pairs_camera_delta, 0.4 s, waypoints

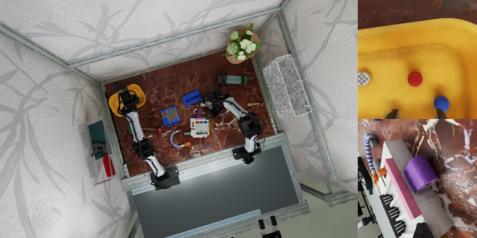R 200 -8 1341, -56 57 60, 46 -39 80, 0. L -330 -146 1319, -18 -37 91, 92 -40 1, 35. Camera 1378, 0 -5 -100

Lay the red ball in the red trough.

R: position x=+0 y=-2 z=+2 rotation rx=+1.0 ry=+0.5 rz=-0.5 | L: position x=-14 y=-21 z=+49 rotation rx=+0.1 ry=+0.0 rz=+0.1 grip=+1
